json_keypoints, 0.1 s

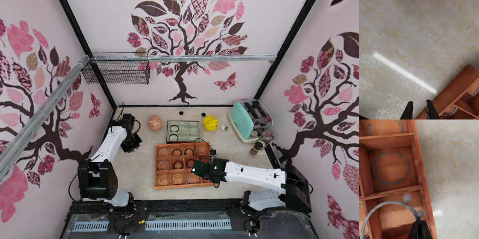R 160 -142 96, 43 -19 -88, -11 -98 16, 6. L 283 297 131, 8 -1 -100, 62 -78 6, 16. Camera -123 47 883, 64 -1 -77, -1 -100 0
{"right": {"points": [108.8, -118.8, 201.7, 161.5, -129.0, 93.6, 158.7, -154.0, 97.6]}, "left": {"points": [273.0, 298.2, 250.7, 293.8, 282.9, 132.2, 271.2, 311.3, 130.1]}}

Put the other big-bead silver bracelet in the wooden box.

{"right": {"points": [103.8, -122.7, 200.4, 159.7, -137.1, 94.7, 157.4, -156.7, 98.1]}, "left": {"points": [273.0, 298.2, 250.7, 293.5, 283.3, 132.1, 271.5, 311.0, 130.1]}}
